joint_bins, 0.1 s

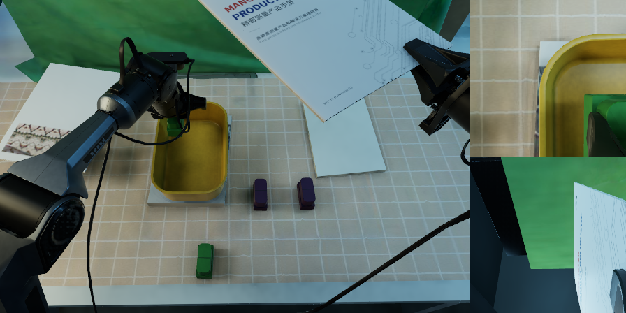R joints -13 60 -59 88 45 6, 328 -214 432, 85 53 2, -1 5 -100, 4. L joints -26 114 -101 13 58 -28, 470 141 136, 41 2 -91, 1 -100 -1, 24. Camera -4 5 732, 52 1 -86, 1 -100 -1

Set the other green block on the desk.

128 128 128 128 128 128 0 126 121 134 128 131 127 31
